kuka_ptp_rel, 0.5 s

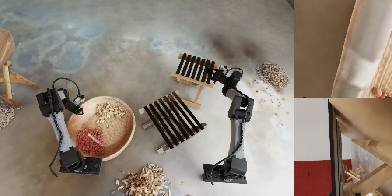R joints -13 172 131 40 -63 91, 671 -381 332, 64 77 -1, -3 1 -100, 22. L joints 30 162 107 -37 9 56, 404 584 89, 5 -16 -99, -44 -89 12, 75. Camera -98 31 1202, 51 2 -86, 5 -100 1

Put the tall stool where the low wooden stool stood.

R: PTP_REL {A1 -0.35, A2 -2.76, A3 -2.06, A4 -0.41, A5 -0.39, A6 -0.05}
R: GRIP(0.0)
L: GRIP(74.8)
